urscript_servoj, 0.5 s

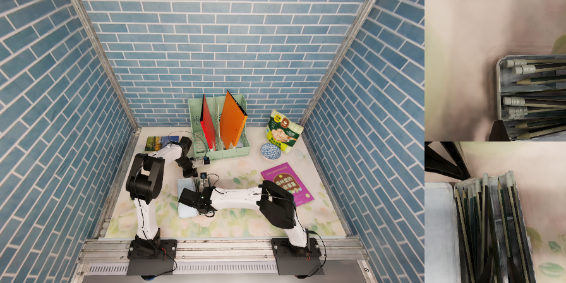R joints 72 121 87 -42 35 65, 226 86 56, 60 0 -80, 4 -100 3, 15. L joints -16 115 78 -50 23 62, 339 137 38, -7 -40 -92, -98 -17 15, 0. Camera -123 64 885, 64 -2 -77, -1 -100 1
servoj([1.2627, 2.1182, 1.5166, -0.7370, 0.6165, 1.1288]) # right
rq_move(213) # right
servoj([-0.2754, 2.0007, 1.3572, -0.8775, 0.4100, 1.0817]) # left
rq_move(255) # left

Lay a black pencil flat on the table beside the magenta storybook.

servoj([1.2693, 2.1117, 1.5469, -0.6885, 0.6617, 1.1432]) # right
rq_move(215) # right
servoj([-0.2782, 2.0175, 1.3514, -0.8839, 0.4000, 1.0790]) # left
